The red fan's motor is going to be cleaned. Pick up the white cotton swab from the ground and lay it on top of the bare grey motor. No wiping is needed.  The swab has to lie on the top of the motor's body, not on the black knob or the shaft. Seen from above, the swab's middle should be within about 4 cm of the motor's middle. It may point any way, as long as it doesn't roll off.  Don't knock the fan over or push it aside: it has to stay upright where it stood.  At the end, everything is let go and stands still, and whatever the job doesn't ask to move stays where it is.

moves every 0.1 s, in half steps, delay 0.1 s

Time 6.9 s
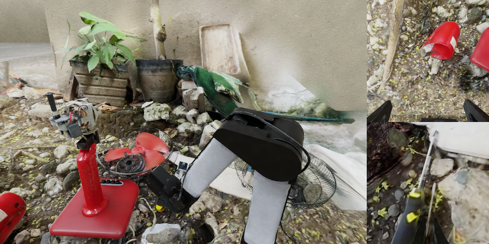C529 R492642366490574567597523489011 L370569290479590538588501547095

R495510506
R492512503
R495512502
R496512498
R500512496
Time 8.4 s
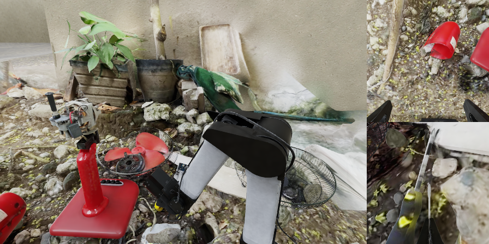C529 R491644368490572569596525488003 L370569290479590538588501547095

R505510494
R503510493
R505510494
R505510494
R505510494495498497500
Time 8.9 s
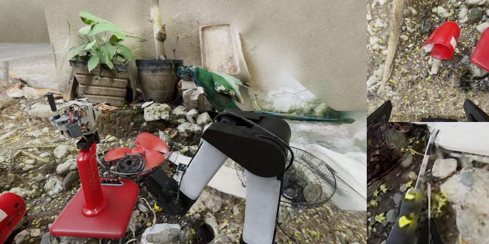C529 R491644368490572569596525488003 L370569290479590538588501547095

R503510493495498497500
R503510493495498497500
R503510493495498497500
R505510494
R505510494
R505510494
R505510494
R504500497
R503492499
R511478496495502497500
R514466494496504498500
R519450487
R520434492501506503500
R513416495505502504500
R509408495507498503500
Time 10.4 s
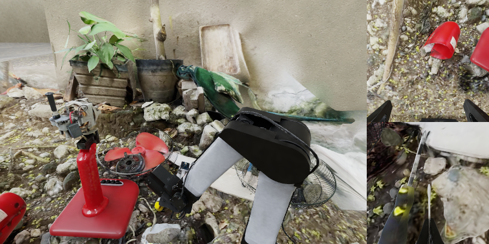C529 R495639364492575565597522486003 L370569290479590538588501547095

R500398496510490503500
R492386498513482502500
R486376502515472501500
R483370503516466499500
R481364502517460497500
